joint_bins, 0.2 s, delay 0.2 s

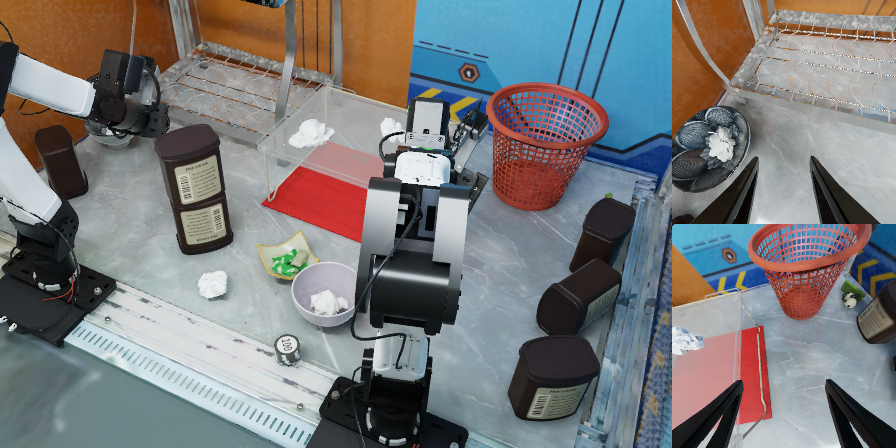R joints 17 71 45 -15 18 25, 358 -251 159, 77 -10 -63, -22 -97 -12, 84. L joints 5 77 33 4 -12 -4, 356 370 90, 72 26 -64, 28 -96 -8, 53. Camera -437 -434 807, 66 32 -68, 44 -90 0

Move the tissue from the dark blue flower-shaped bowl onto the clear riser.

147 140 149 105 138 145 224 133 129 141 108 129 123 139
